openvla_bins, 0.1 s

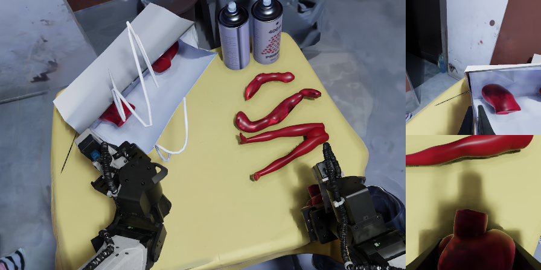R 248 142 844, -7 -15 99, 94 -34 2, 76. L -195 16 780, -63 -60 50, 72 -69 8, 6. Camera 861, -12 -44 -89

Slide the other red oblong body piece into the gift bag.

128 128 128 128 127 128 173 128 128 128 128 128 128 1
